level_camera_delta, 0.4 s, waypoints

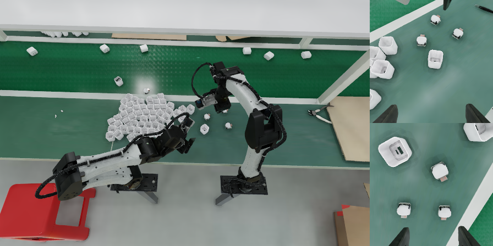R 160 810 508, -4 100 6, -27 -7 96, 50. L 18 800 359, 54 60 59, 75 -2 -66, 70. Camera 940, 1 89 46, 100 -1 0

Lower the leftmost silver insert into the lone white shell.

R450563507498447485501 L559552506510510494499
